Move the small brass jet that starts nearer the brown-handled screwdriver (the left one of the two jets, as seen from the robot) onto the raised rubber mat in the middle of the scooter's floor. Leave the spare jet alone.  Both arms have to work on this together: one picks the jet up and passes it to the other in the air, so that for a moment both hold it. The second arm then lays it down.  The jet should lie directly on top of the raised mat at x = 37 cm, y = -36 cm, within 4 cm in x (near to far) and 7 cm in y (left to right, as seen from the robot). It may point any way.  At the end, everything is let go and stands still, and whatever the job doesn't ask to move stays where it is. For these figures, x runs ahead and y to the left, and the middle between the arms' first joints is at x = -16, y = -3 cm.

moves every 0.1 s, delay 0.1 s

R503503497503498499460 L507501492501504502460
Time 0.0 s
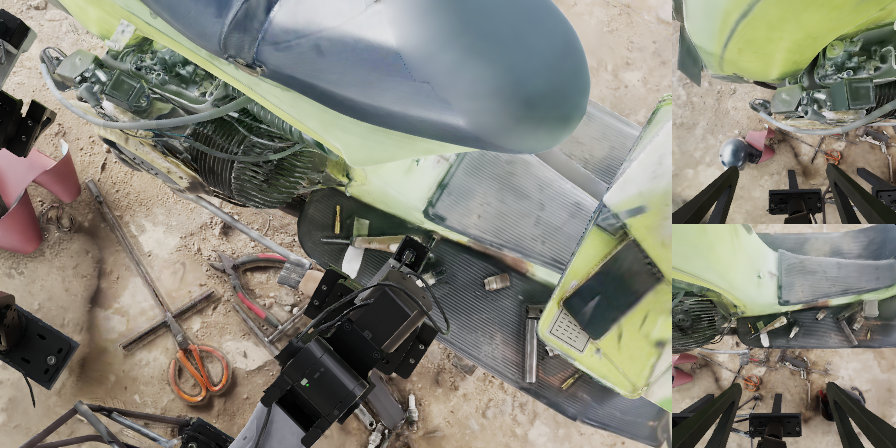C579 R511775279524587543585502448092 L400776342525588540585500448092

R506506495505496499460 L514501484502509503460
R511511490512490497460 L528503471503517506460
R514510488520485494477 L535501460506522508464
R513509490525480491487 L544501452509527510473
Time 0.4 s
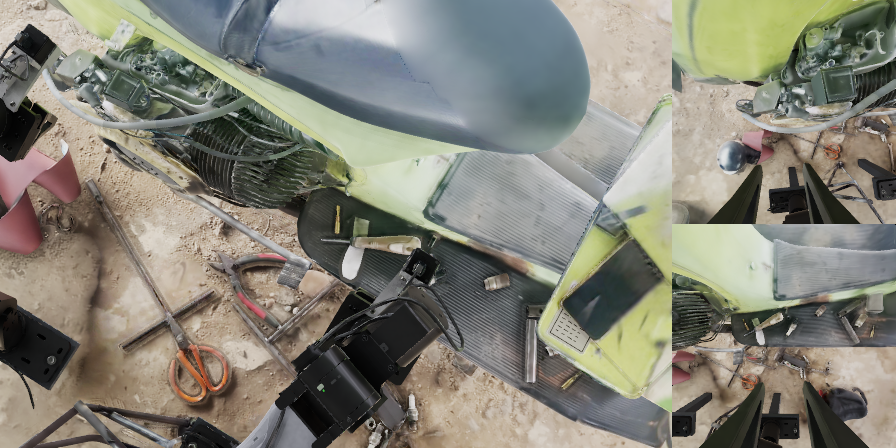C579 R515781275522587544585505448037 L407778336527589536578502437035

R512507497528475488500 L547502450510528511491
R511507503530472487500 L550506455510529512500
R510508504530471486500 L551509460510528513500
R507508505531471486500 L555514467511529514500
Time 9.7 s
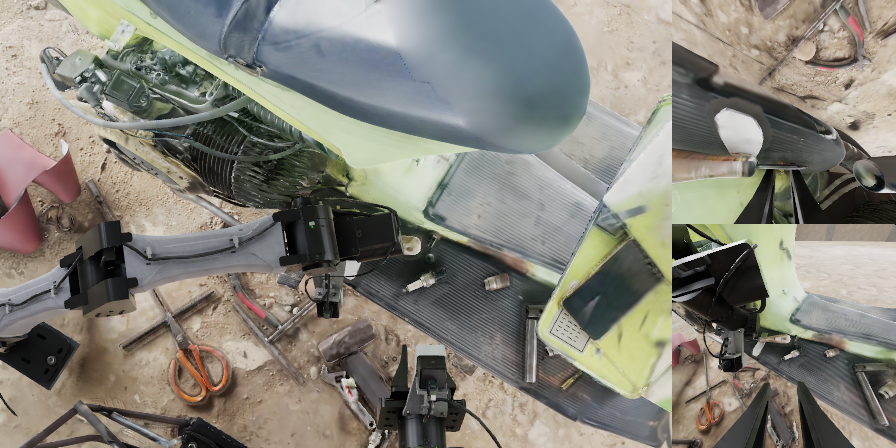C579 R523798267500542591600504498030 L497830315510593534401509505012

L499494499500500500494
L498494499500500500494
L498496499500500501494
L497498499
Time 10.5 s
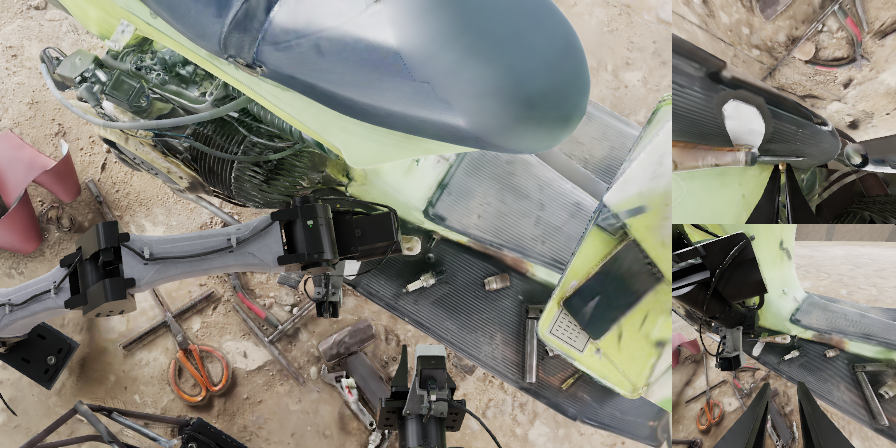C579 R523798267500542591600504498030 L496829315510593534401509505006

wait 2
L499494497
L497486494
L495478486498497498494
L493473480497494496494
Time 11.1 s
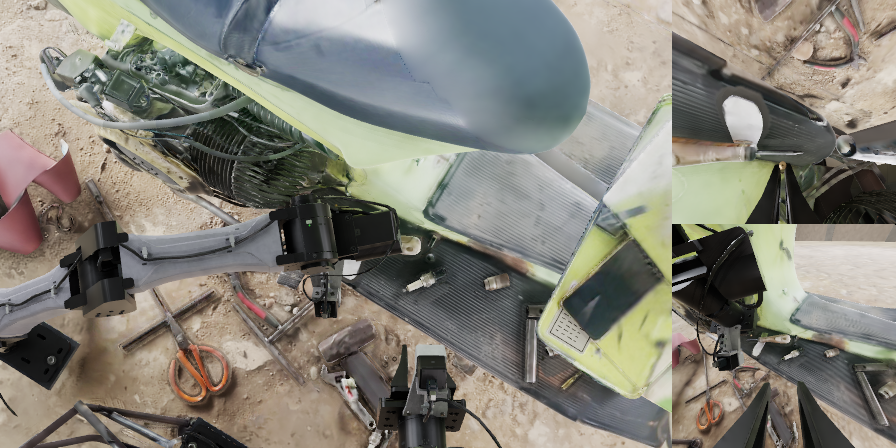C579 R523798267500542591600504498030 L496827315510594534400509505006

L493475476490485490494
L495472474483476482494
L497468476478468476494
L501463478476464472494
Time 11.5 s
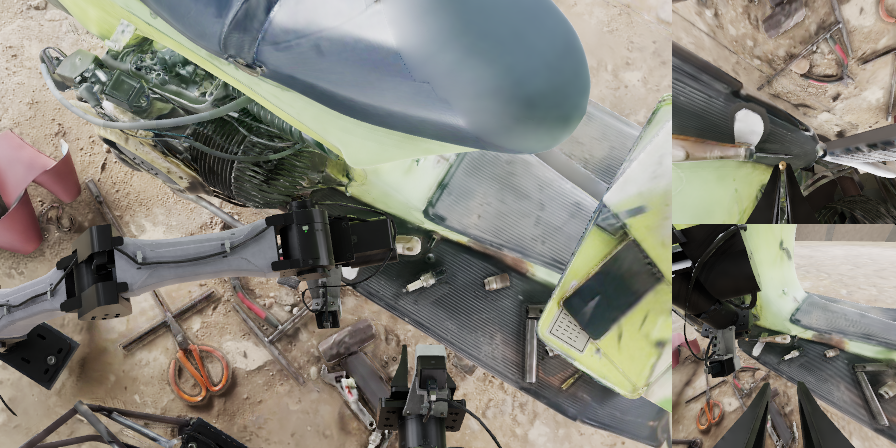C579 R523798267500542591600504498030 L493826309508596526401511491006

L509462479475462470494
L511465481473461470494
L513467482472461471494
L515467481470461472494
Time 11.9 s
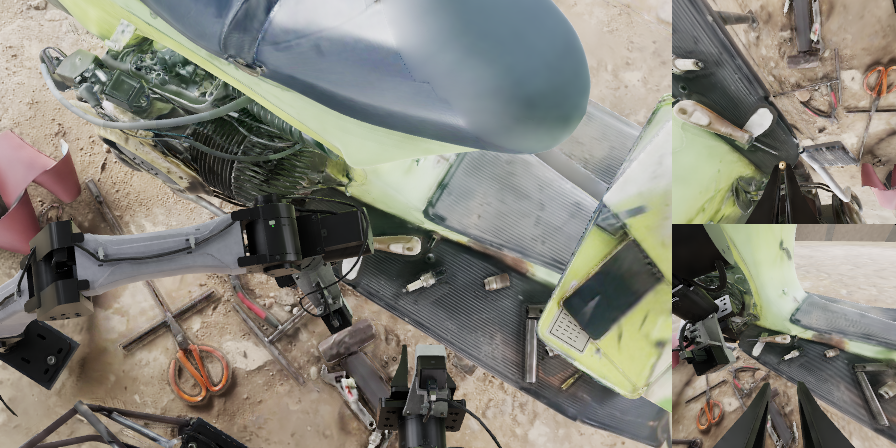C579 R523798267500542591600504498030 L490821302518598512411522459006

L520464481469461471494
L521462481468462471494
L523461482467463472494
L524459483466464472494
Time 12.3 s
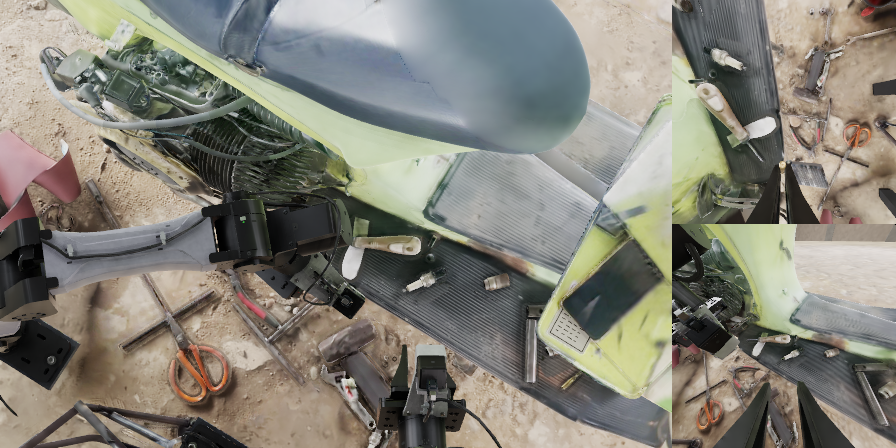C579 R523798267500542591600504498030 L491819296534594495441517421006

L527458484464464472494
L527457485463465472494
L529455487462466472494
L530452489462468472494
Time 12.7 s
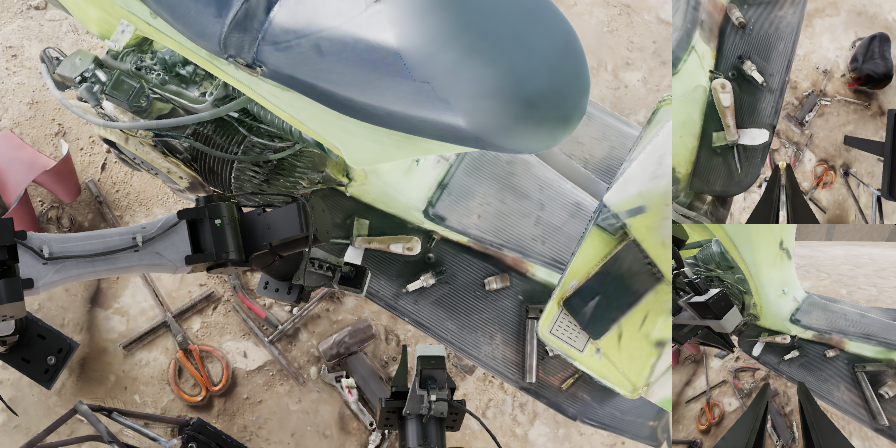C579 R523798267500542591600504498030 L493817290551584483475496403006

R498499502 L532449491461469472494
R496499504500498500500 L532447493460470472494
R492498507500496500500 L531446495459472472494
R488499512500494501500 L530445496458473471494
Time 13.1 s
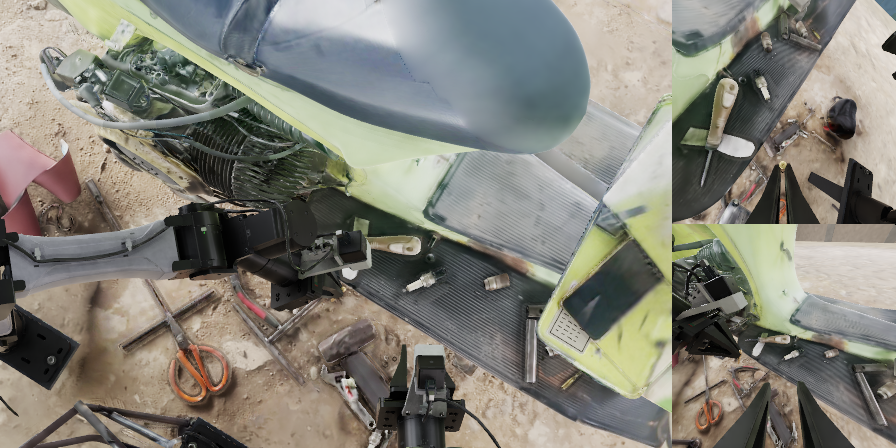C579 R523798267500542591600503498030 L499816287568570477505464407006

R483499517500491501500 L530443499458475471494
R481499519500490501500 L529440501457476470494
R482501518500490501500 L526438502461480470494
R485502516500491502500 L522442503465483472494
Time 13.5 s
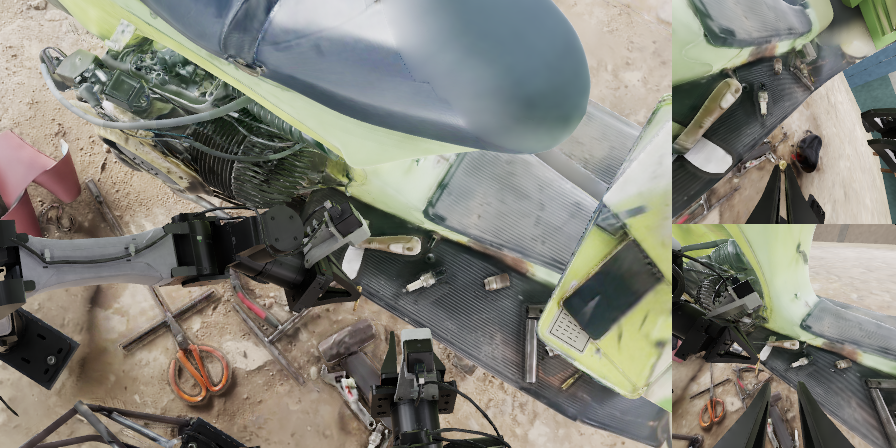C579 R519797273492542590600503507030 L505813286582551475522431431006

R489502511500494502500 L517448502473488476494
R493503508500495502500 L514455502480491479494
R496503505500497502500 L509464501487495483494
R497503504 L506473501493497486494
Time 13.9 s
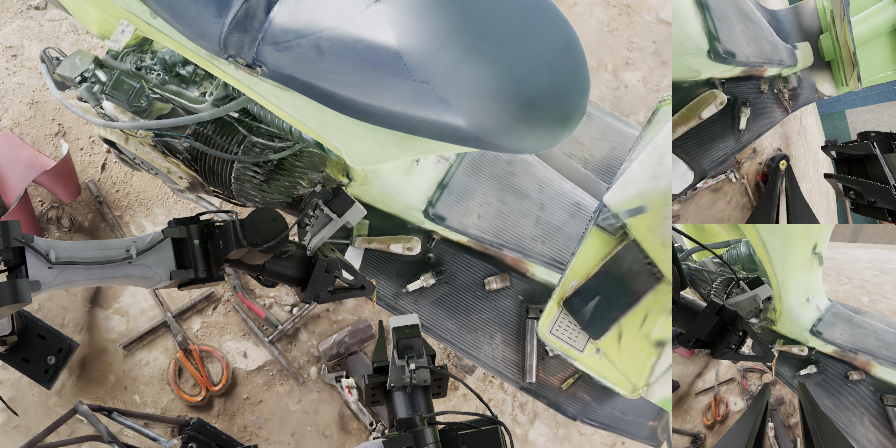C579 R516797276487542590599503513030 L510805287592533477520413455006

R498503503 L504479501497498489494
R498503502 L503482500499499490494
R498503502 L502483500500499491494
R498503502 L502484501500499491494
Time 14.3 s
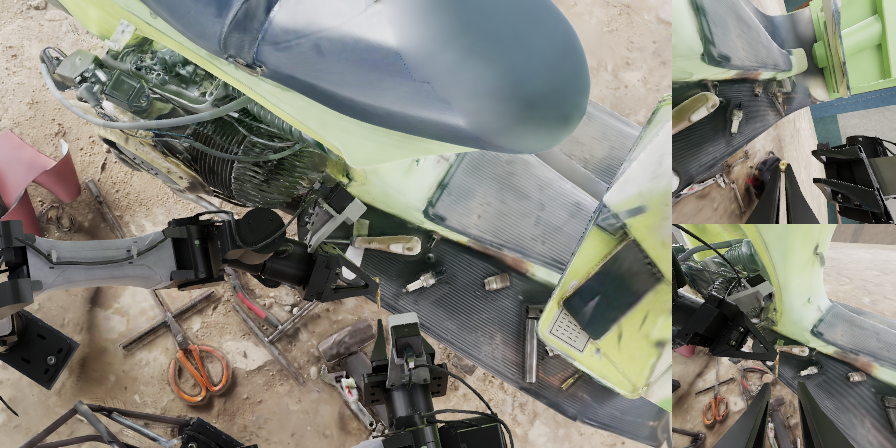C579 R515797276486542590599502514030 L510803287593529477518411459006

R499503502 L502484501500499491494
R499503501 L502484501501500492494
R500503501 L502485500501500493494
L502487500501500494494
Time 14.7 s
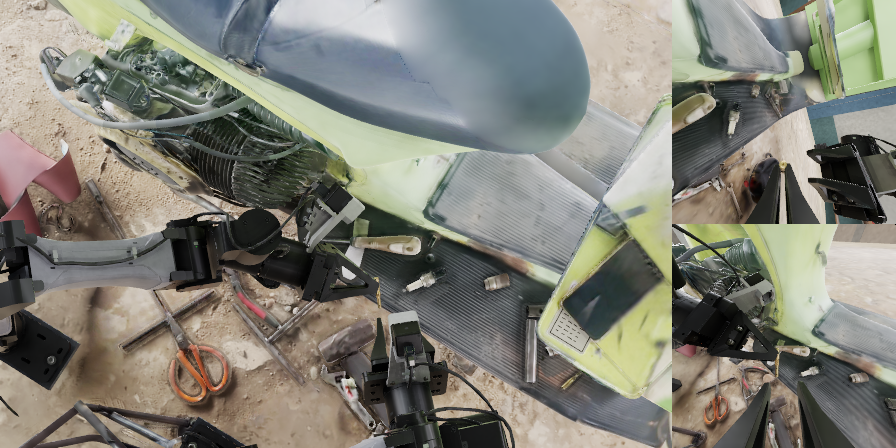C579 R515798276485542589599503515030 L510802287594525477515410460006

L501491500501500496494
L500495500
L499498500
hold
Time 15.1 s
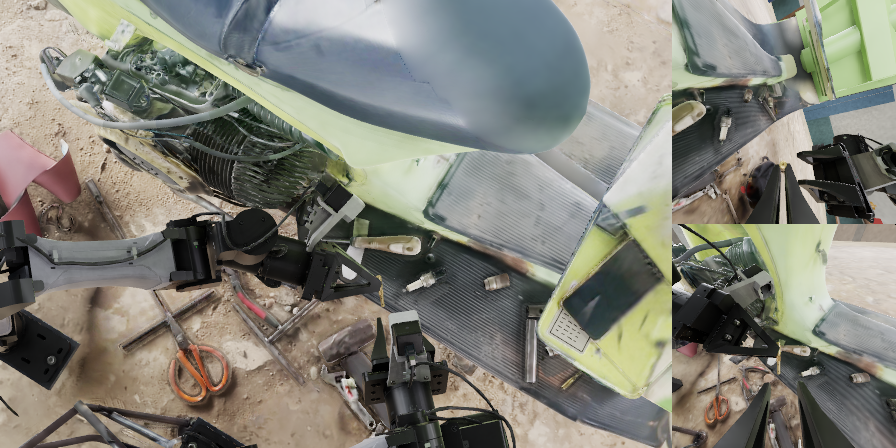C579 R515798277485542589599504515030 L511799287595521477511409459006

hold
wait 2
R498502503
R496504507
R495506510
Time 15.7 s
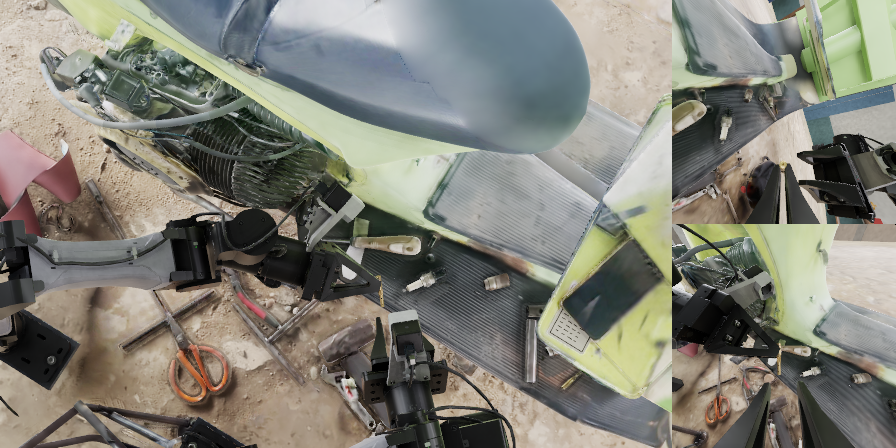C579 R515798277484542589599504516030 L511800287595521477511409459006

R495509510
R496507507
R498505506500503498500
R500504506500503498500
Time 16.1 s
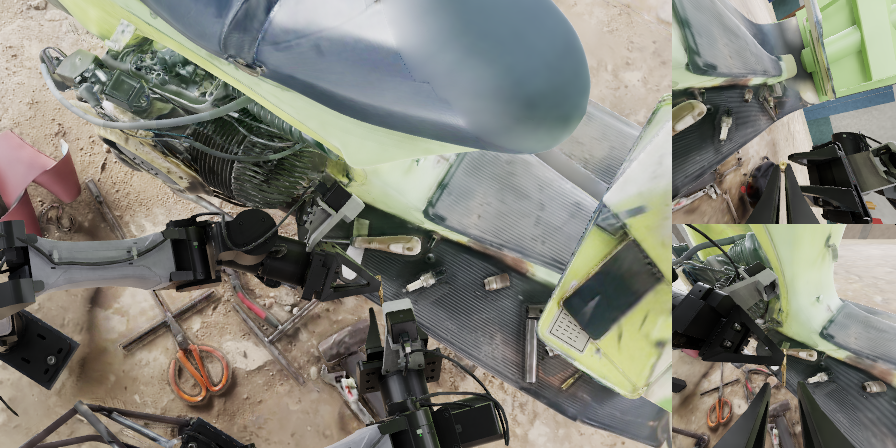C579 R513800280482542589598506517030 L511800287595521477511409459006

R499506506500503498500
R500506505499503498500
R501506504499503498500
R501505504499503497500
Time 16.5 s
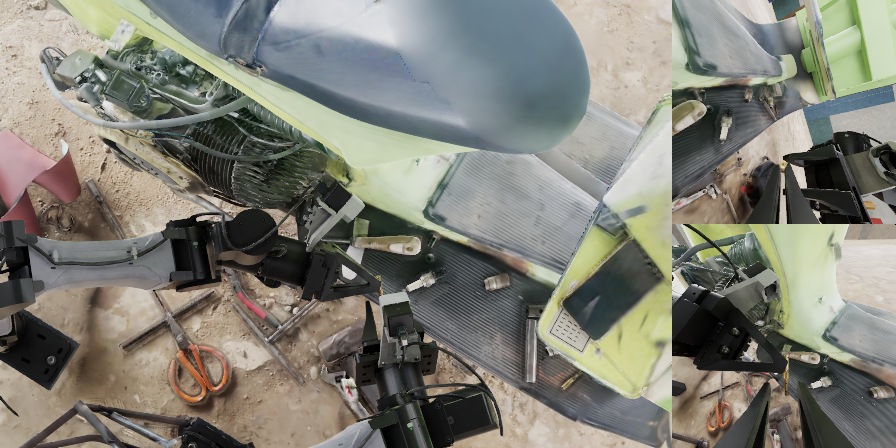C579 R512801283481541589598507517030 L511800287595521477511409459006

R501506502499503498500
R501505500499503497500
R503504499499503497500
R502504498499503497500
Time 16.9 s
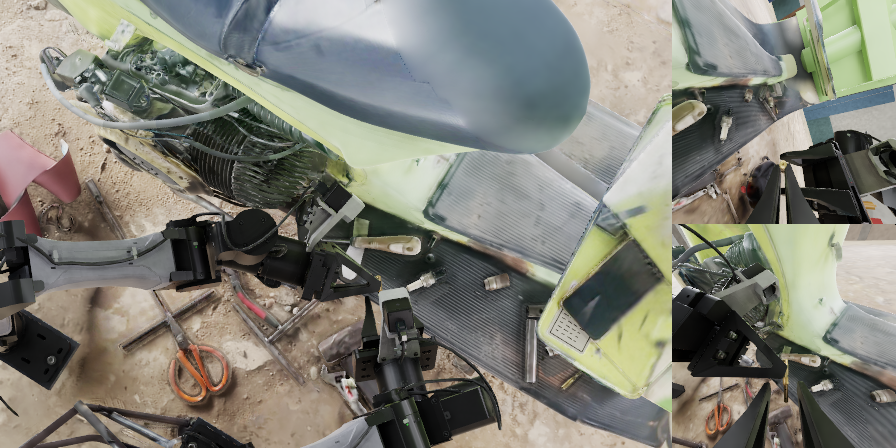C579 R512801284482541589598507517030 L511800287595522477511409459006

R501504498498502497500
R501504498498502498500
R501503498499502498500
R501502499
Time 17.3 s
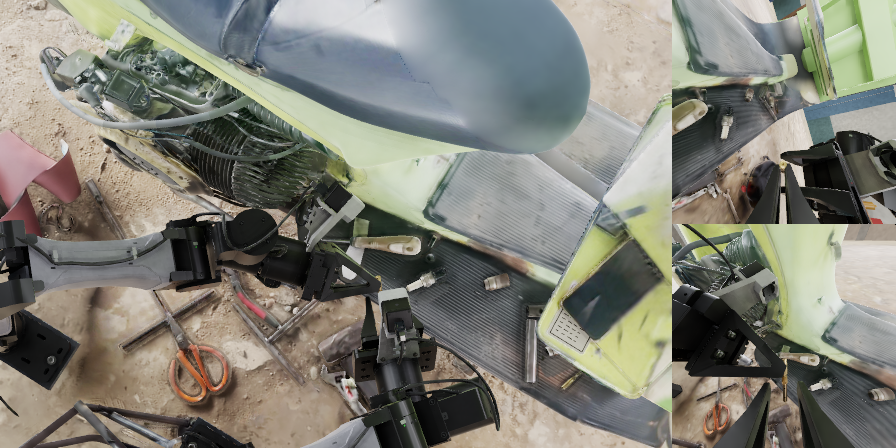C579 R512802284483541589599506516030 L511800287595522477511409459006

R501502499
hold
hold
hold
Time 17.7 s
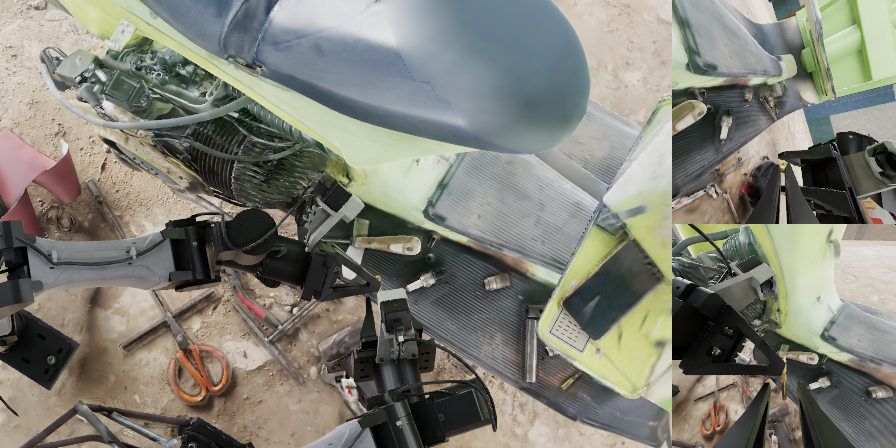C579 R512802283484542589599505515030 L511799287595522477511409459006

hold
R501501500500500500470
R501501501500500500470
R501501501500500500489
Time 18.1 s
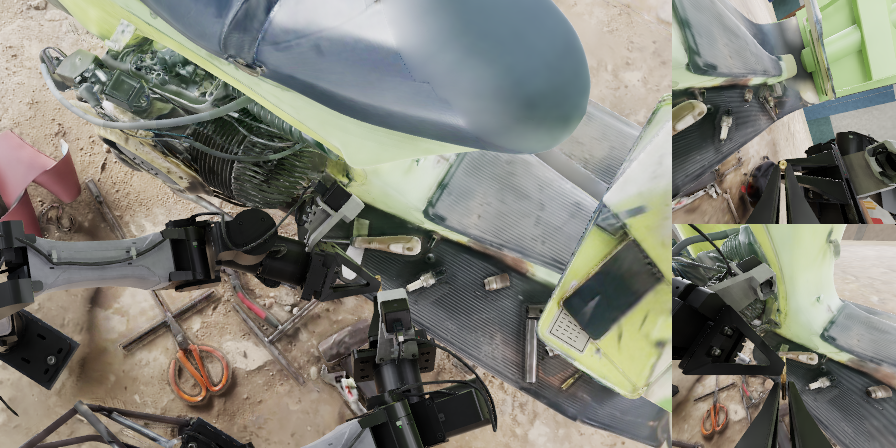C579 R512802284484542589599505515008 L511799287595522477511409459006

R502501500
R502501500
R502501501
R501501501
R502501500
R502501500
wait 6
L500500500500500500527
L500499500500500500527
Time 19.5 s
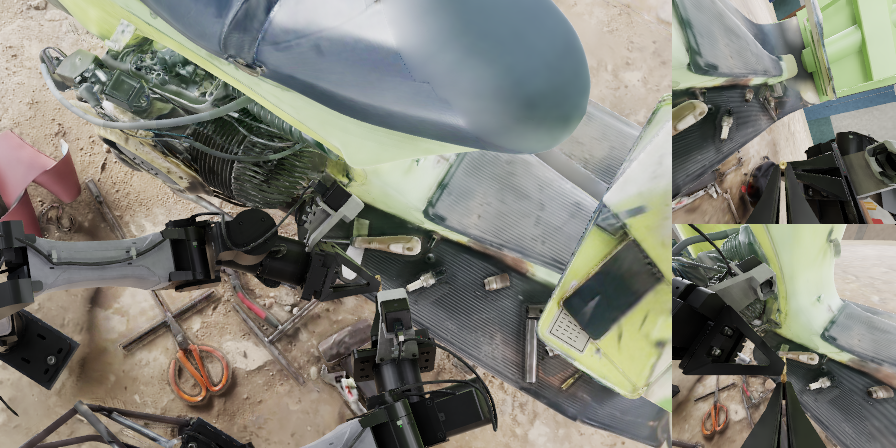C579 R512802284484542589599505515005 L511800287595522478511409459009

L501499500500500500519
R498499500
R497499500
R498499500
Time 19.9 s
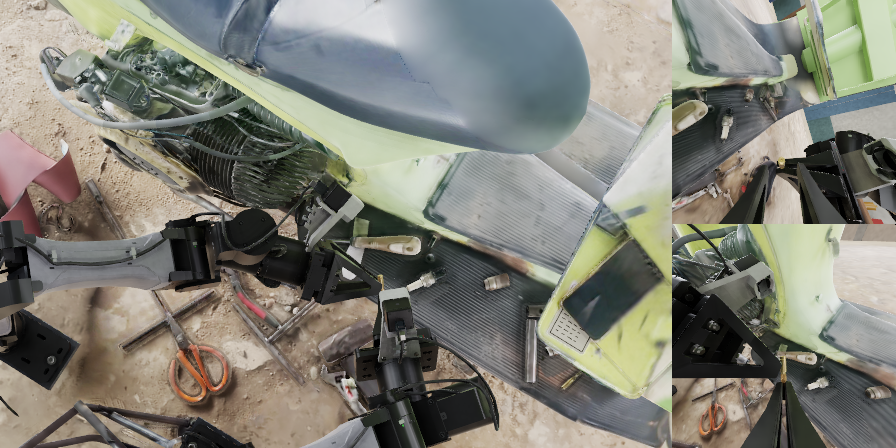C579 R513803284485542589599504515005 L511800287595522478511410459032

R503501498498502501496 L494497499
R507503496497504501496 L487495499
R516506497492511502496 L475493497
R524509500488517502496 L466491496
R537510510484526502496 L462491496
R546509520481531502496 L461492497
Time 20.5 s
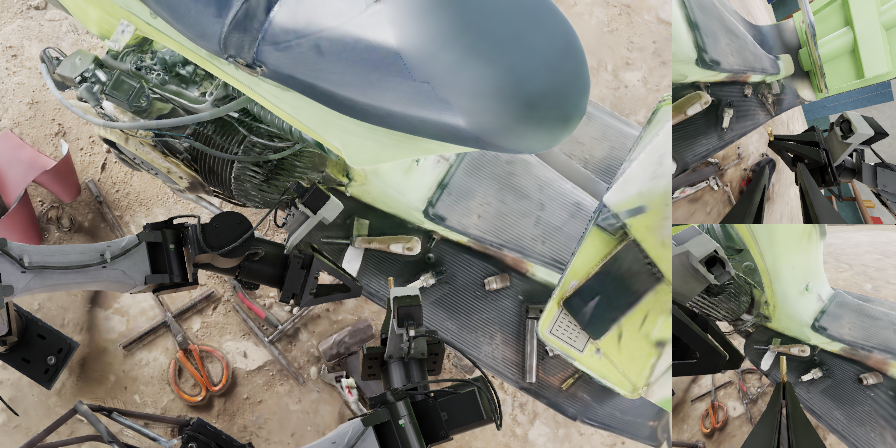C579 R516805283490547587599506508005 L504797286595521478511409459032

R554505534479535501496 L466495499
R565501541478539500496 L471500500
R574498549479540499496 L480504500
R576498552481540498496 L485508499499501503500
